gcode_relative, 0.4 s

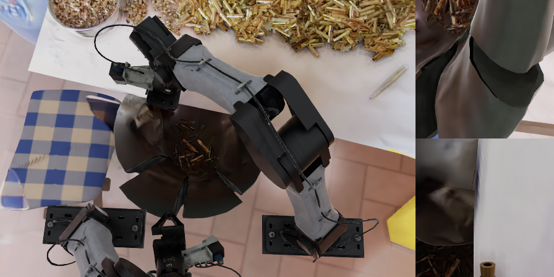R 295 116 17, 3 32 -95, 99 -12 -1, 7. L 0 76 -71, 70 10 -71, -70 -7 -71, 91. Camera -1 -9 854, 23 1 -97, 4 -100 0

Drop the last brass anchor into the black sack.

T1 G91 G1 X-37.8 Y-16.7 Z-24.5 A-0.1 B-0.2 C-9.3 S0.0
T2 G91 G1 X0.0 Y0.0 Z0.0 A0.0 B0.0 C0.0 S92.1
